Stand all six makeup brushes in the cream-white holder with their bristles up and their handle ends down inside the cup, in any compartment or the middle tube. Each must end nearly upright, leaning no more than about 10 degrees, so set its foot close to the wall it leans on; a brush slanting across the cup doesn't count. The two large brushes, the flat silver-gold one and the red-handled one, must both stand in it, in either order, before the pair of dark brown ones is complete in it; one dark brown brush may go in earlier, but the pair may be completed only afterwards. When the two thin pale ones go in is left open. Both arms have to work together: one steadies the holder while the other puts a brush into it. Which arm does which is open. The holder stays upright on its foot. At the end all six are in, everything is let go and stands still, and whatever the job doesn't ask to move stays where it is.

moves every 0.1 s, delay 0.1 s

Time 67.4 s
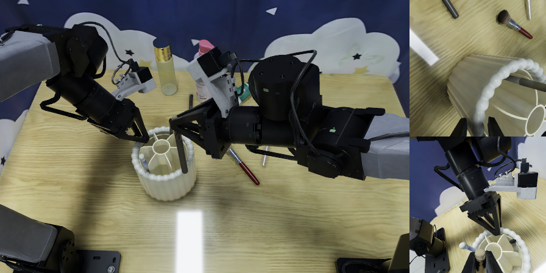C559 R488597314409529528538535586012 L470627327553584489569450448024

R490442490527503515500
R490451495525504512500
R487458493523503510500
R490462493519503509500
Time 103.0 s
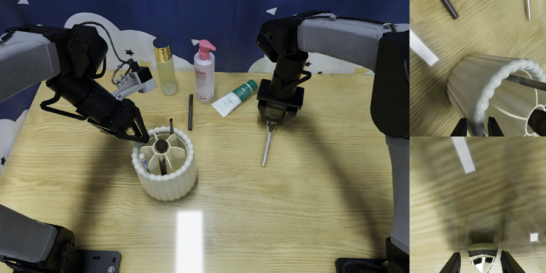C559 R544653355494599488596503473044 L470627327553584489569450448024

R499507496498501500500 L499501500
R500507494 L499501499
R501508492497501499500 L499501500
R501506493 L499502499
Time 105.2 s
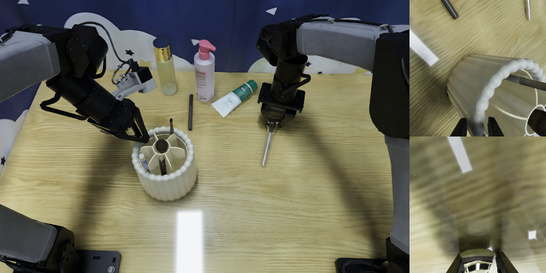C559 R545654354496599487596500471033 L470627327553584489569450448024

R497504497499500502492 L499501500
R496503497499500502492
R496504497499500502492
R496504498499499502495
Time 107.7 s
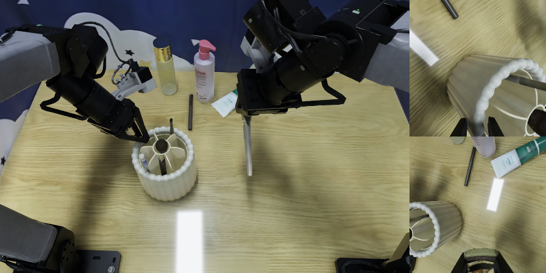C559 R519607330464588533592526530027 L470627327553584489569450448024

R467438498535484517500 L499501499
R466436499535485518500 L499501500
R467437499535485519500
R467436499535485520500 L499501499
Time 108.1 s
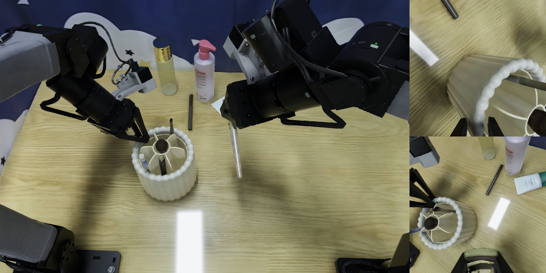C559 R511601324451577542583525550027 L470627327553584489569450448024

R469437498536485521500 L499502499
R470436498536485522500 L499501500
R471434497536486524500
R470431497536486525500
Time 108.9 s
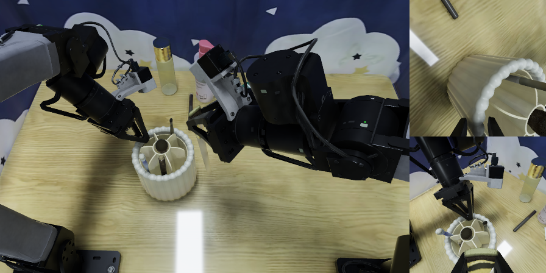C559 R496597316426548547559512580027 L470627327553584489569450448024

R481432493524492520500 L499501499
R481434491523492519500 L499501499
R480438489523492518500
R483444491520493517500
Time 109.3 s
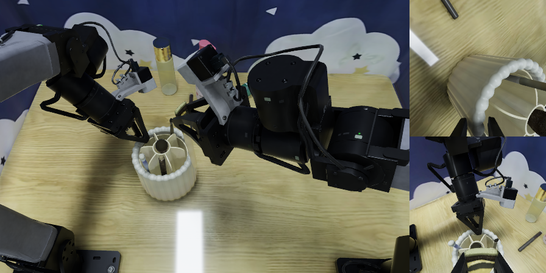C559 R491591313419536547552505585027 L470627327553584489569450448024

R489454496516496515500
R493461500513498514500 L499502499
R495467500511498513500 L499501500
R495467500510498512500 L499501500
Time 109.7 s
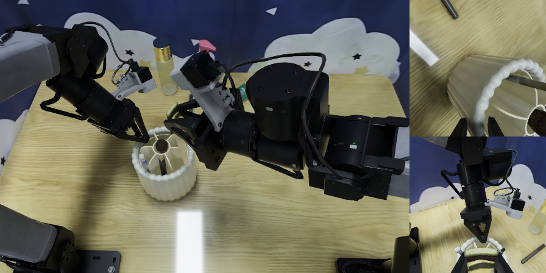C559 R489590312417531546548501588027 L470627327553584489569450448024

R495466500510499513500 L499501499
R495465501510499513500 L499502499
R495466501510499513500 L499501499
R495463501510499513500 L499501500
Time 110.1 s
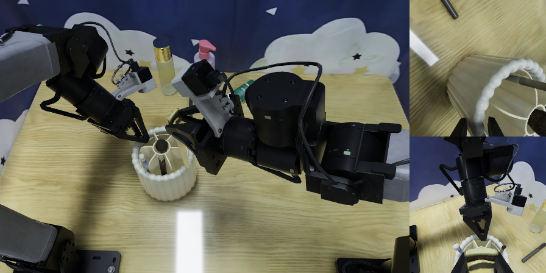C559 R489594311417531546548500588027 L470627327553584489569450448024

R495460501510499513500 L499502499
R495458501510499513500 L499501500
R495459500509499512500 L499501500
R495459500509499512500 L499501499
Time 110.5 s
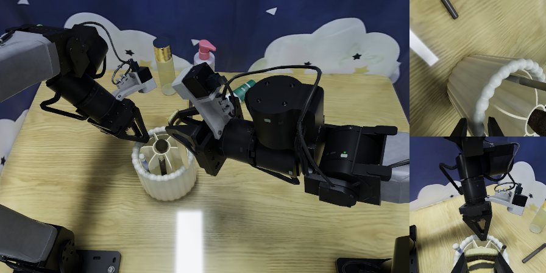C559 R489594312416530546548500588027 L470627327553584489569450448024

R496462500508499511500 L499501499
R497465501507499510500 L499501499
R498469501505500509500 L499501499
R499473501504500508500 L499501500
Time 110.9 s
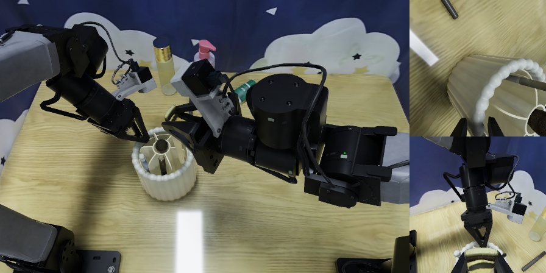C559 R488590312415524546547498588027 L470627327553584489569450448024

R500478500503500506500 L499501499
R500484500502500504500 L499501500
R501492500 L499501499
L499501499
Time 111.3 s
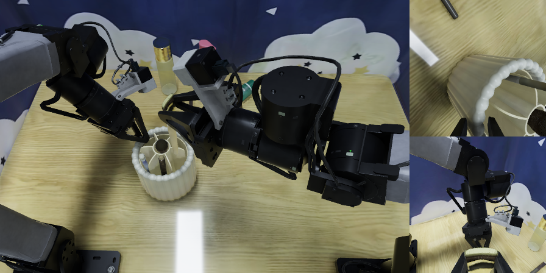C559 R488583312413516547547498588027 L470627327553584489569450448024

R500504500 L499501500
R500504500 L499501500
R500504500 L499501499
R500504500 L499501500
R500504500 L499501500
R500504500 L499501500
R500504500 L499501499
R500504500 L499501500
R500504500 L499502500
R499503502501500499500 L499501499
R499501503502499499500 L499502499
R499507503 L499501500
R499512504 L499501500
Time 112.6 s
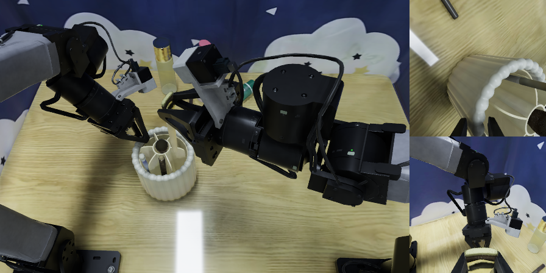C559 R488583312413517547547497588027 L470627327553584489569450448024

R499524503 L499501500
R499537503 L499501500
R499552502501500499500 L499502499
R500558502501500500500 L499501499
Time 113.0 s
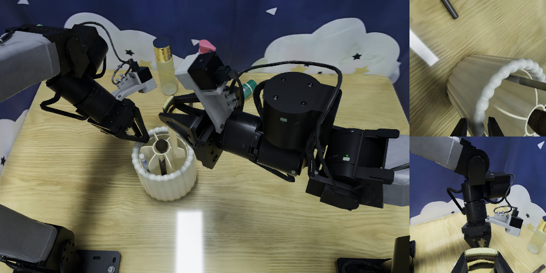C559 R488590312413517547547496588027 L470627327553584489569450448024

R501548502502500502500 L499502500
R501539502503500504500 L499501499
R501530502504500505500 L499501500
R502528502503500505500 L499502500
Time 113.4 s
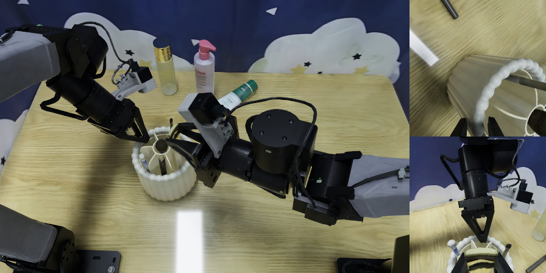C559 R488605312413517547547496588027 L470627327553584489569450448024

R502525501503500504500 L499502499
R503518501502500504500 L499501499
R503516501502500503500 L499501500
R504516501 L499502499
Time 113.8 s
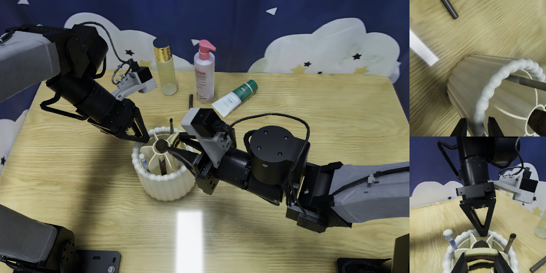C559 R488610312413514547547496588027 L470627327553584489569450448024

R504519501 L499501500
R504521500 L499501500
R504521500 L499501499
R505520500 L499501500
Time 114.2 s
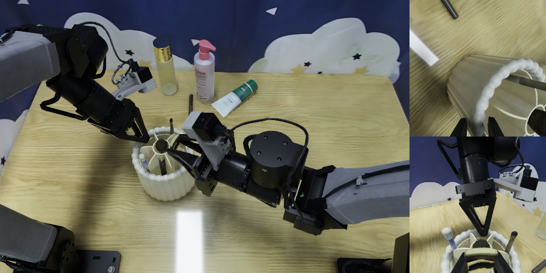C559 R487612312413513548547496588027 L470627327553584489569450448024

R505520500 L499501500
R505518499 L499501499
R505515499 L499501499
R506514499 L499502499
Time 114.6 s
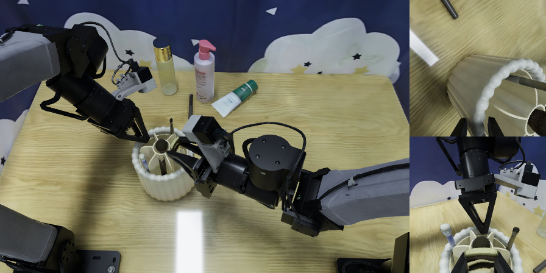C559 R487614312413512548548496588027 L470627327553584489569450448024

R506514499 L499501499
R506515499 L499501499
R506515499 L499501500
R504513500 L499501500
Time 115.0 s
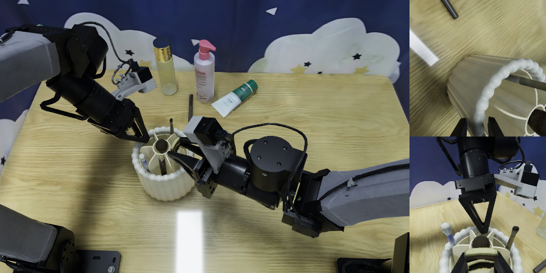C559 R488615312413513548547495588027 L470627327553584489569450448024

R502507500 L499501499
L499501500
L499501500
L499501500
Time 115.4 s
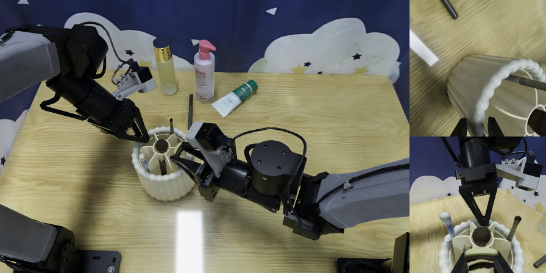C559 R488617311413513547547495588027 L470627327553584489569450448024

L499501500
L499501500
L499502499
R501501501500500500514
R501501501500500500509 L499502499
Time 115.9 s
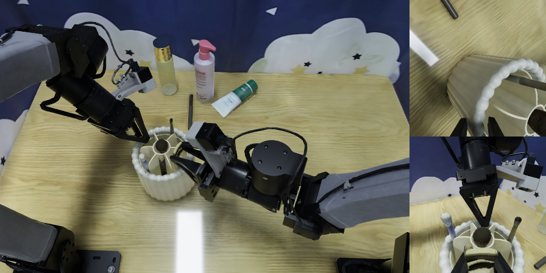C559 R488617311413513547547495588029 L470627327553584489569450448024

L499501500
L499502499
L499502499
L499501499
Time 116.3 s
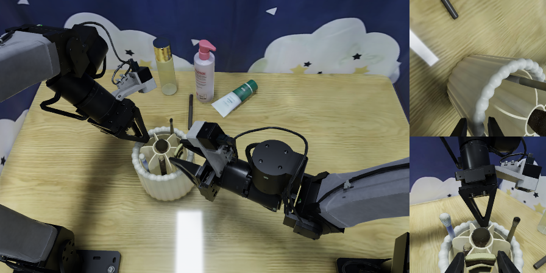C559 R488617312413513547547495588037 L470627327553584489569450448024

L499501500
R505498497 L499501500
R510495494 L499501500
R520487489 L499501499
R527474485 L499501499
R527466493497504499500 L499501500
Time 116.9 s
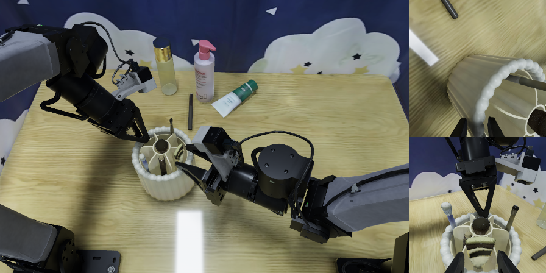C559 R492617310413514547547495588037 L470627327553584489569450448024

R523468503492507494500 L499502500
R516483520486511487500 L499501500
R510491535482515482500 L499501500
R506504544479516479500 L499501500
